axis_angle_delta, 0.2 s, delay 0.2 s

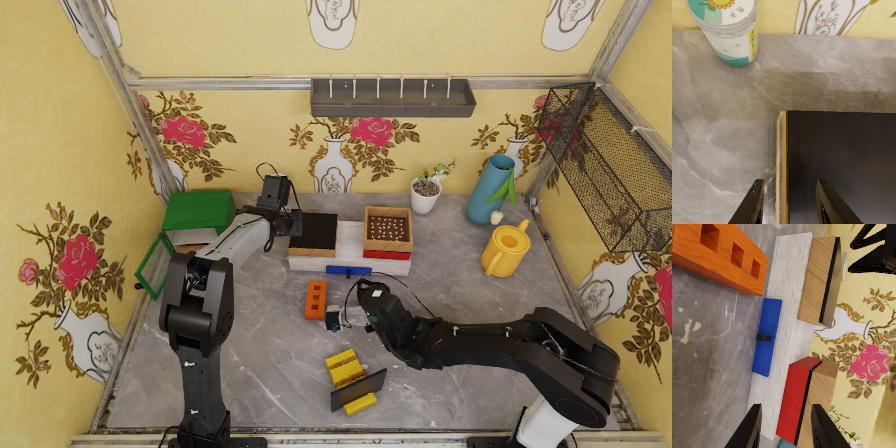R 326 -2 115, 84 29 -46, 44 15 89, 34. L 524 186 125, 62 -12 -78, -7 -99 11, 35. Camera -130 61 894, 65 0 -76, 0 -100 0

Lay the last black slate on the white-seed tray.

right position: 1.8 -0.1 0.0; rotation: 0.33 -0.88 -0.34 8.8; gripper: 3.4
left position: 0.4 -0.1 0.7; rotation: -0.21 -0.98 -0.04 1.1; gripper: 3.6
